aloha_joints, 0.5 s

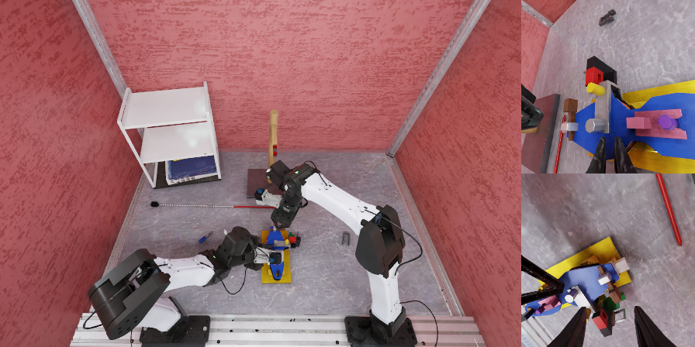R joints 40 118 106 -72 -9 -23, 307 -15 129, -2 18 -98, 89 -44 -9, 47. L joints -45 81 24 25 12 53, 231 23 81, 43 -72 -54, -80 -3 -60, 8. Camera -116 57 901, 63 0 -77, 1 -100 1
[-0.792, 1.421, 0.414, 0.428, 0.206, 0.932, 0.09, 0.699, 2.057, 1.849, -1.258, -0.154, -0.399, 0.51]

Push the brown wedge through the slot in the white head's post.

[-0.793, 1.422, 0.409, 0.409, 0.205, 0.932, 0.09, 0.726, 2.109, 1.926, -1.351, -0.075, 0.108, 0.64]
